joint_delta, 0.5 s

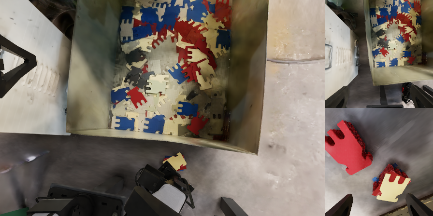R joints 70 137 37 12 1 -74, 73 -1 93, 1 1 -100, 58 81 2, 82. L joints 11 78 98 -84 7 10, 278 259 591, 45 -2 -89, 0 -100 3, 92. Camera 207 4 803, 16 11 -98, 16 -98 -8

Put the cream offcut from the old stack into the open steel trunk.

R414575585480497558500
